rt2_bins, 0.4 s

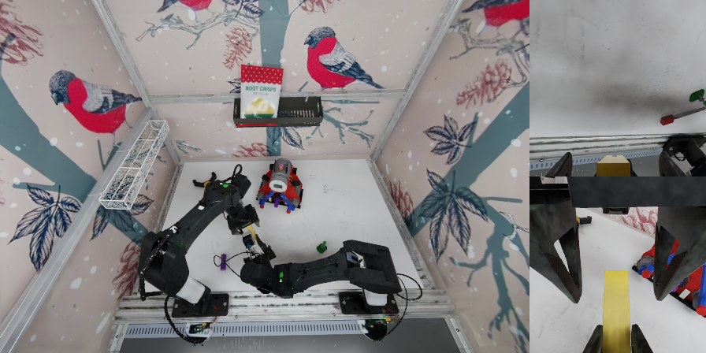R 194 105 150, 93 27 -26, 34 -90 27, 20. L 231 123 166, -8 -32 -94, 34 -90 28, 63. Camera -124 54 897, 64 1 -77, -1 -100 -2

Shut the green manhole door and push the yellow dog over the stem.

0 128 128 128 128 128 128 234 128 128 128 127 129 127 197
